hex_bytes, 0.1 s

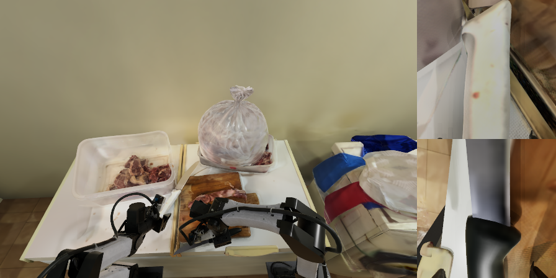R 18 837 235, 2 100 0, -26 0 97, 59. L -233 862 343, 35 66 67, 89 -1 -46, 59. Camera 886, -2 74 68, 100 3 0

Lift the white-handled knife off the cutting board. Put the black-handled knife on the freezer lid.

8058018037F57FC7E468C8008008008008008006A1
